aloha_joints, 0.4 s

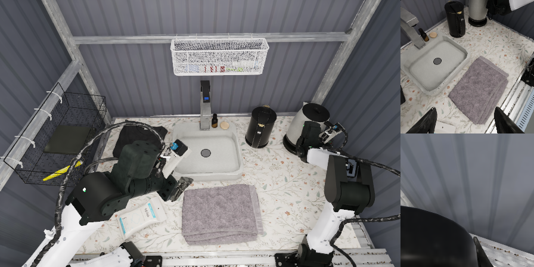R joints -9 110 64 20 53 28, 451 -517 148, 40 -88 -27, -92 -38 -11, 15. L joints -44 58 86 -66 5 3, 177 115 355, 51 -59 -63, -76 -65 1, 69. Camera -124 64 888, 64 -1 -77, -2 -100 -1
[-0.762, 1.020, 1.501, -1.159, 0.087, 0.056, 0.74, -0.159, 1.918, 1.115, 0.344, 0.931, 0.486, 0.16]

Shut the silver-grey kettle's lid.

[-0.762, 1.020, 1.501, -1.159, 0.087, 0.056, 0.75, -0.153, 1.957, 1.084, 0.362, 0.970, 0.487, 0.00]
